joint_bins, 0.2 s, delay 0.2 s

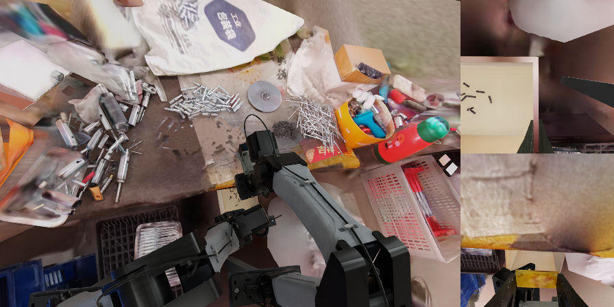R joints 8 95 53 -48 0 -4, 265 -193 33, 1 0 -100, 20 -98 0, 43. L joints -67 133 70 -6 6 13, 159 -197 -89, 5 -38 -92, -99 -14 1, 3. Camera 150 1 700, 31 -21 -93, -6 -98 20

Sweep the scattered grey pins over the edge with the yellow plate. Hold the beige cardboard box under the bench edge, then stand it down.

125 131 143 118 128 125 92 124 117 102 142 127 125 0
